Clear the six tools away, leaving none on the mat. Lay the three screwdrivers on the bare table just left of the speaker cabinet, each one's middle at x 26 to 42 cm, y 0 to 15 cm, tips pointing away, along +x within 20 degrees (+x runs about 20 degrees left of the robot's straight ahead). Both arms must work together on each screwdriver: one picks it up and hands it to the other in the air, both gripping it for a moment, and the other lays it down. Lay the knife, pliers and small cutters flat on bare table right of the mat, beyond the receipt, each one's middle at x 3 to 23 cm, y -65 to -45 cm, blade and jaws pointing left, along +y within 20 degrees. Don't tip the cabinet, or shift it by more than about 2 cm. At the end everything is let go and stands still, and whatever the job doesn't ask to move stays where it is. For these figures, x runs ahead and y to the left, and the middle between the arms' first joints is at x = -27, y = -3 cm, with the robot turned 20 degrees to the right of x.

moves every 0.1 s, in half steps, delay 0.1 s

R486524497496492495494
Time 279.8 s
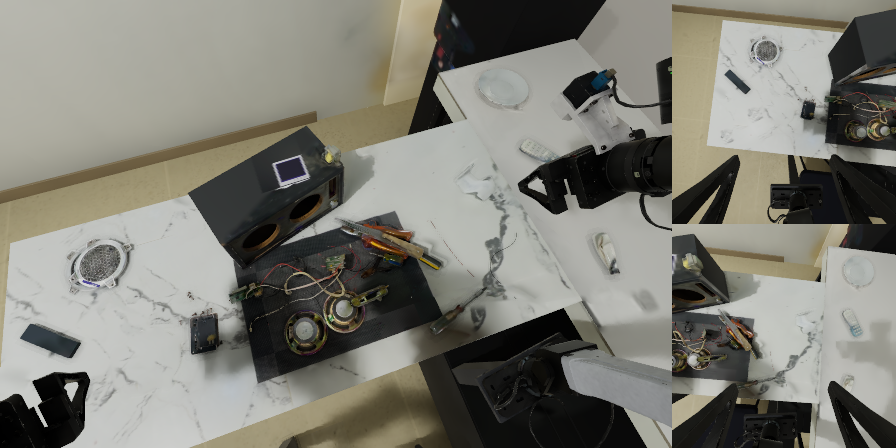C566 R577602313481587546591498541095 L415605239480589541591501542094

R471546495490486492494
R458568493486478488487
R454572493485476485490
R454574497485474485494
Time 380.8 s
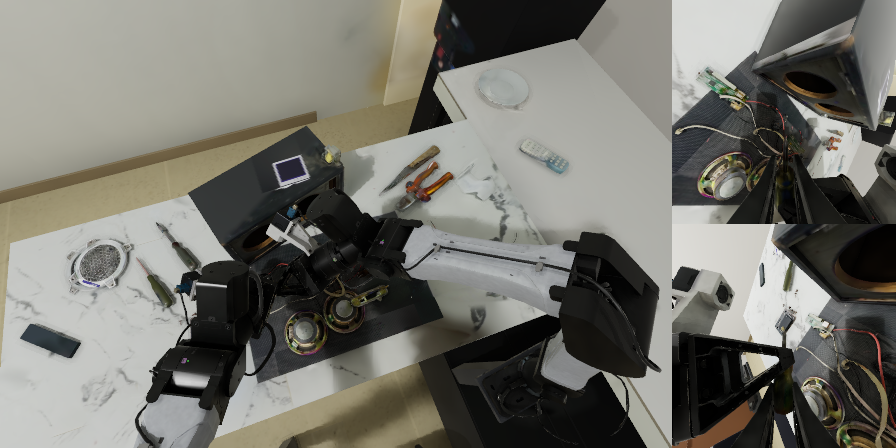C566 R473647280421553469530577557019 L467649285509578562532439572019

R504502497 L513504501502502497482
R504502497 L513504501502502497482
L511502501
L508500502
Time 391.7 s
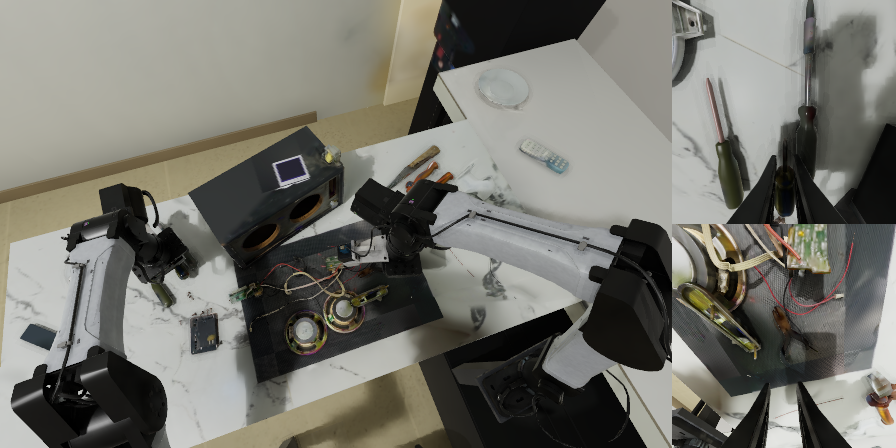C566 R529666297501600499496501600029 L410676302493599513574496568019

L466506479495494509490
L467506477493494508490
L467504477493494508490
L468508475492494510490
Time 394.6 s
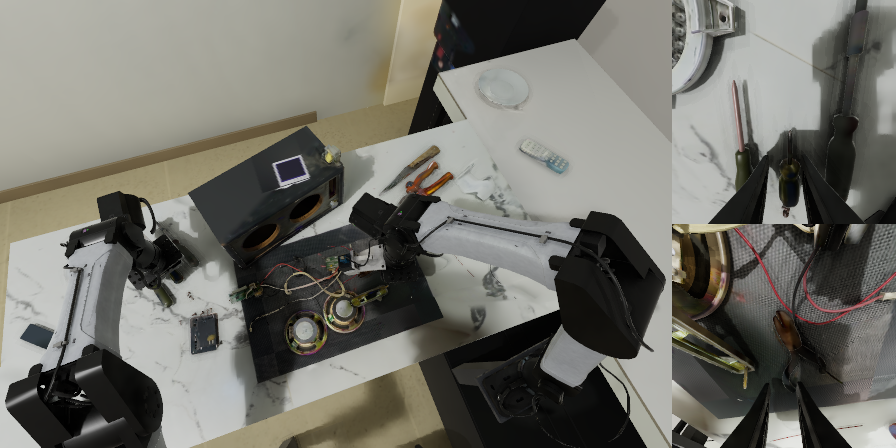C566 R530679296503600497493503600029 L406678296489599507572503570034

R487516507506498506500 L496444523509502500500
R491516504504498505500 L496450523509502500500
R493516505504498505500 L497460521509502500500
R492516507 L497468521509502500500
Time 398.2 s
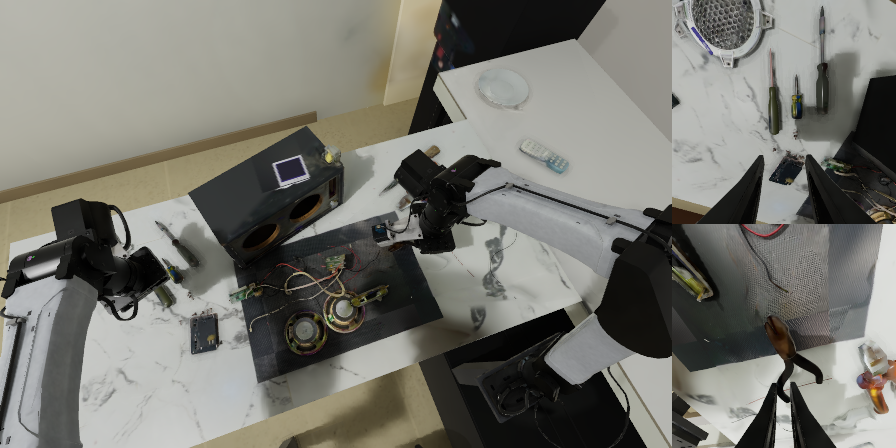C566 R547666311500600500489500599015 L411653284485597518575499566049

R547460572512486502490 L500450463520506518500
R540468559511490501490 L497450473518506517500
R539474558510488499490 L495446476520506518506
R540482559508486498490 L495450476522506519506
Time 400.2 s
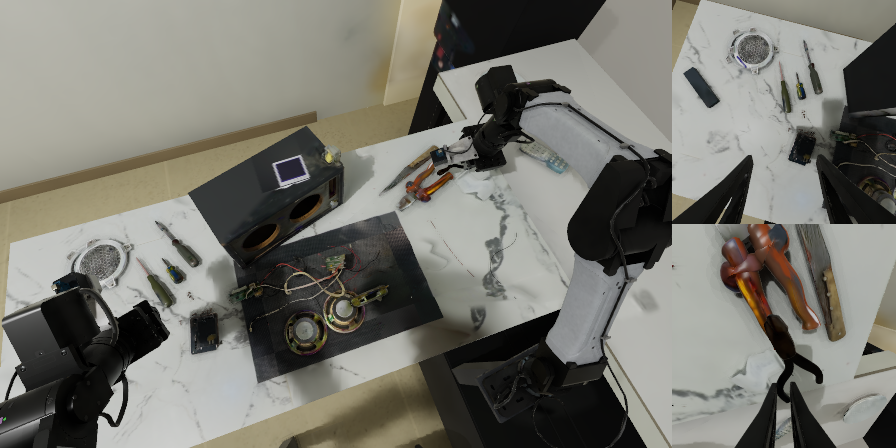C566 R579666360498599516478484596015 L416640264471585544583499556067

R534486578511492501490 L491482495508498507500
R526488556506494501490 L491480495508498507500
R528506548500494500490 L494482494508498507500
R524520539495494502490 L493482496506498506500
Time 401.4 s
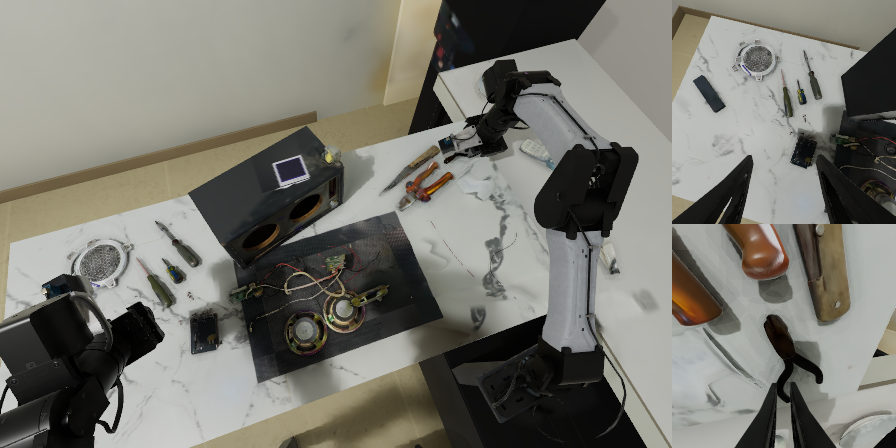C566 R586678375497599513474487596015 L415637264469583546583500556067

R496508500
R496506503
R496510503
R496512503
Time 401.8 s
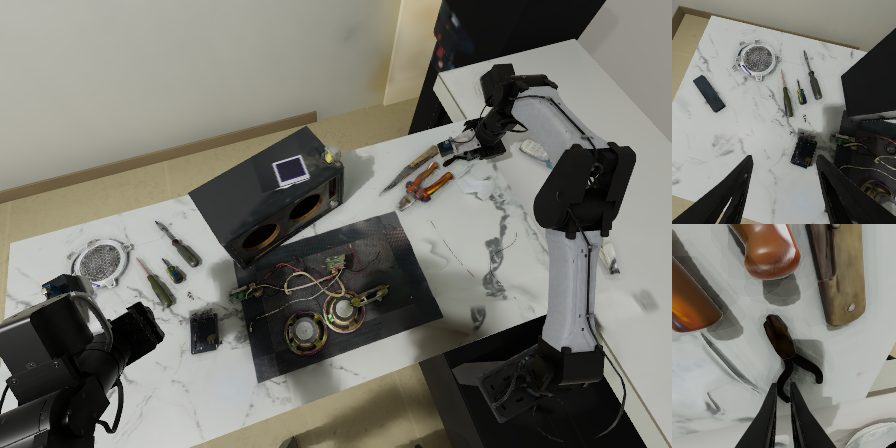C566 R586680375497599512474487596015 L415637264469583546583500556067

R496508500
R496508500
R498508499
R498508499
R497508498
R497508498
R497508498
R497508498
R497508498499500502514
R499506497499500502511
R499478497502500501509
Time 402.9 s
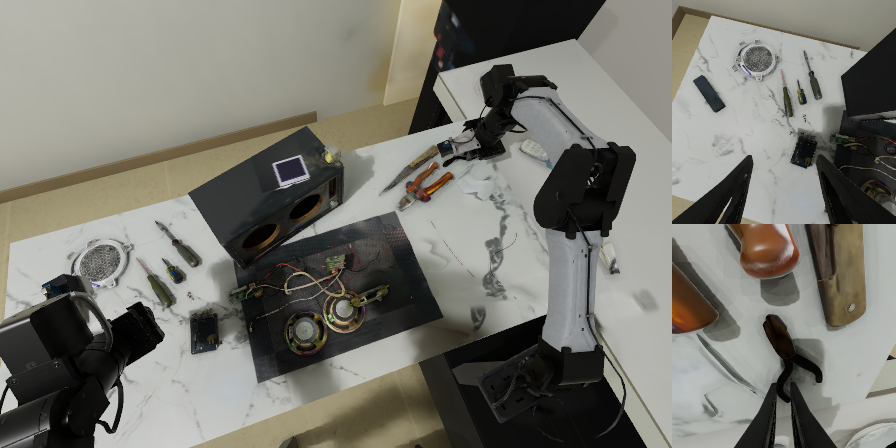C566 R586679376496599514474485595026 L415637264469583546583500556067

R502454492502500501500
R494418478500502504506
R486384463500506509506
R471354438495514518519
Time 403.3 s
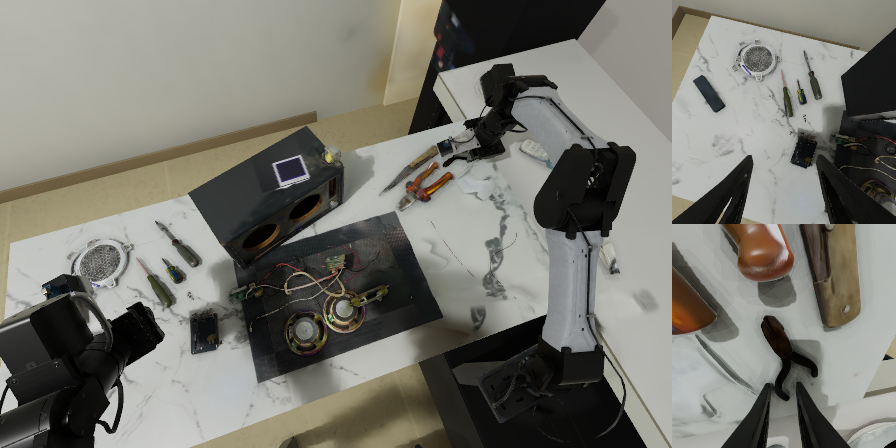C566 R586678374495599511474489596031 L415637264469583546583500556067

R472364452500514516516
R463366436495518522509
R454382417485520526516
R443386397478524531516
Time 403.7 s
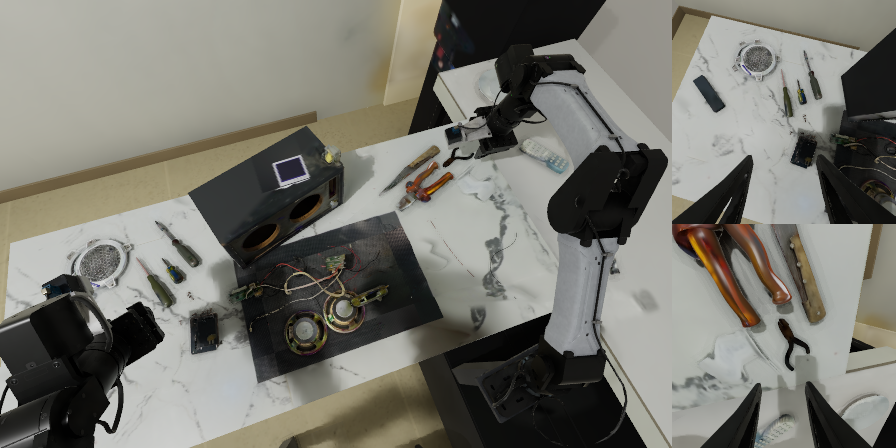C566 R582661367487599510482488598054 L415637264469583546583500556067

R444394400479522530516
R447402414481520526508
R462426440488514518500
R477452460491510511500
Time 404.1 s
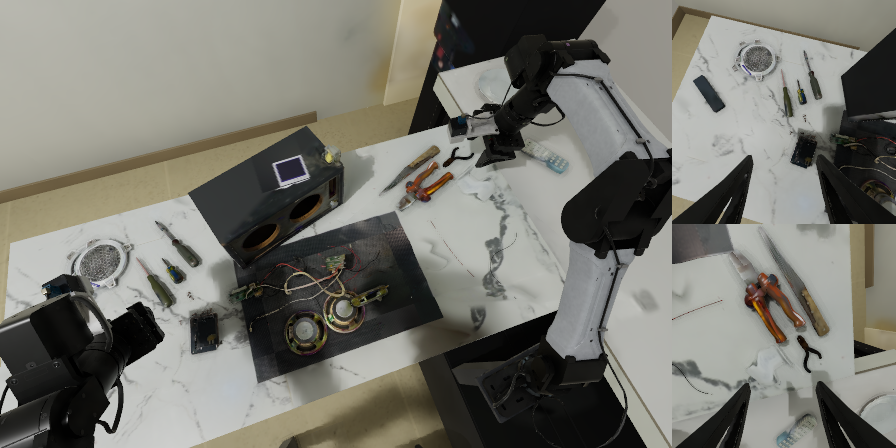C566 R576651357476597503491495599070 L415637264469583546583500556067

R485464473496506507500
R488464480500504504500
R490464481
R491464483
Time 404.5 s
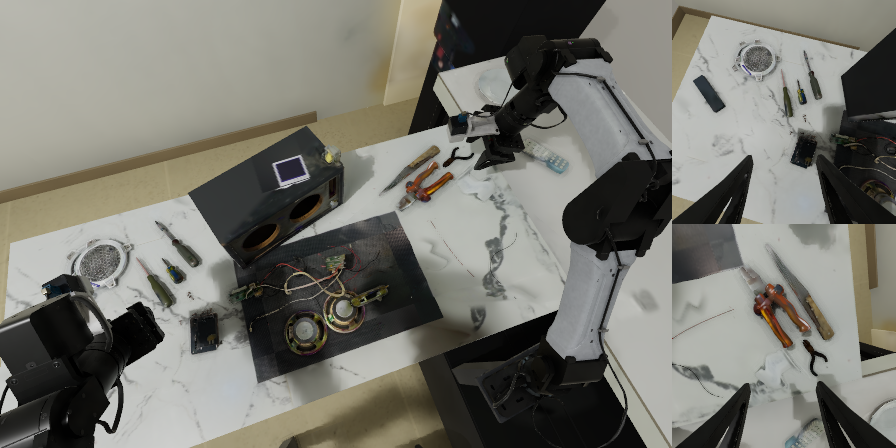C566 R575650355475597501493497600070 L415637264469583546583500556067

R492466486
R494476490
R496490495
hold
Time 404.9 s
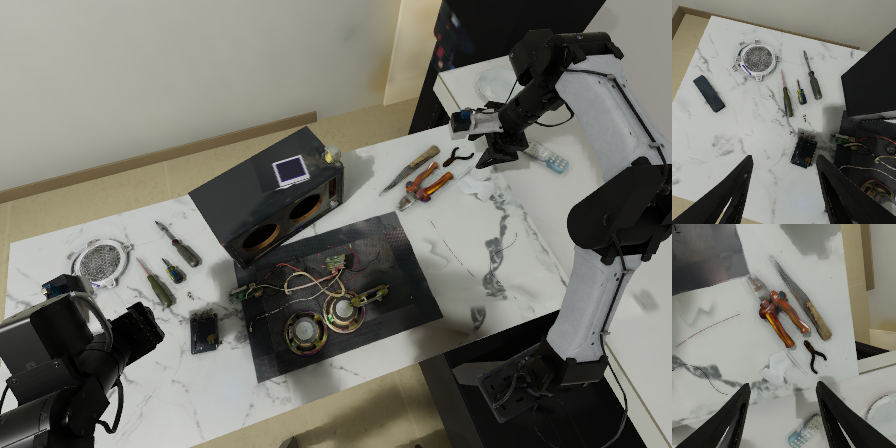C566 R574645353473596502494496600070 L415637264469583546583500556067

hold
R501504503
R501504503
hold
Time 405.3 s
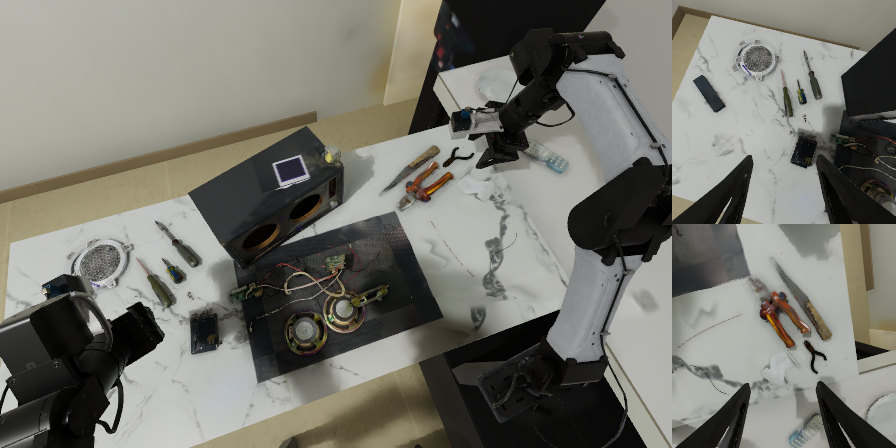C566 R574645353473596502494496600070 L415637264469583546583500556067

hold
hold
hold
hold
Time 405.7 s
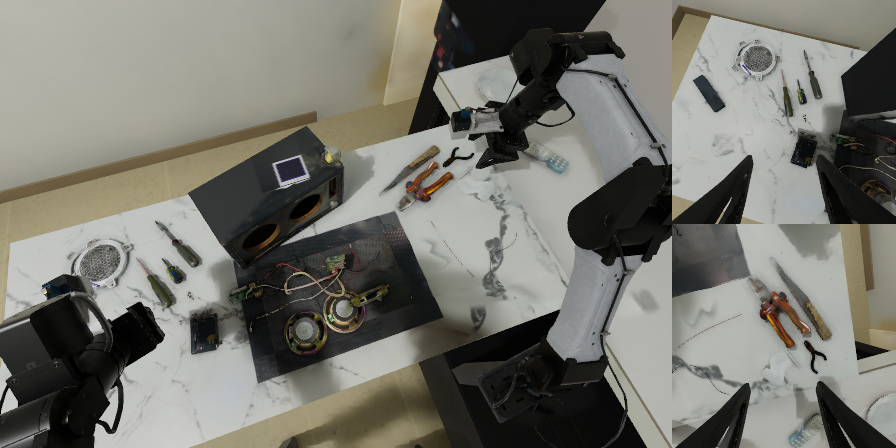C566 R574645353473596502494496600070 L415637264469583546583500556067

hold
hold
hold
hold
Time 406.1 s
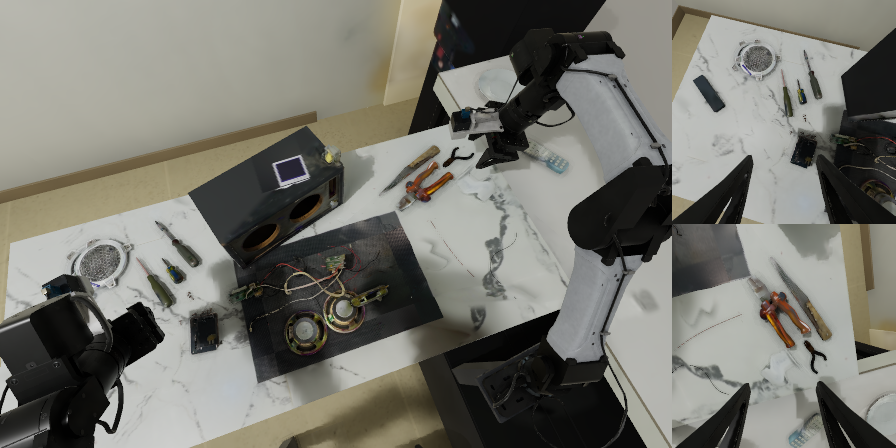C566 R574645353473596502494496600070 L415637264469583546583500556067

done
